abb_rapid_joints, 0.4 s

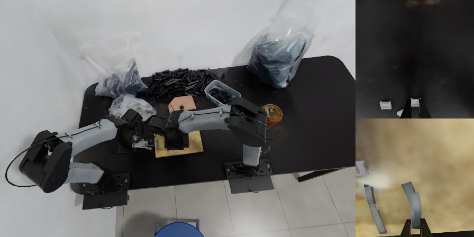R joints 68 106 69 -52 0 73, 124 -9 30, 1 0 -100, -8 -100 -1, 12. L joints -37 77 35 -47 0 60, 145 200 13, 0 0 -100, -99 13 0, 10. Camera -173 3 854, 47 -3 -88, -10 -100 -2
T_ROB_R: MoveAbsJ [68.0,105.8,68.6,-52.2,0.3,72.6], vmax, fine, tool0;
T_ROB_R: g_MoveTo 12.1;
T_ROB_L: MoveAbsJ [-37.0,77.2,34.5,-47.4,0.1,60.1], vmax, fine, tool0;
T_ROB_L: g_MoveTo 10.3;

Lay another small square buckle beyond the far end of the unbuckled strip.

T_ROB_R: MoveAbsJ [67.8,103.2,68.1,-52.4,0.3,72.7], vmax, fine, tool0;
T_ROB_R: g_MoveTo 25.3;
T_ROB_L: MoveAbsJ [-37.3,74.8,34.9,-47.4,-0.4,59.7], vmax, fine, tool0;
T_ROB_L: g_MoveTo 0.0;
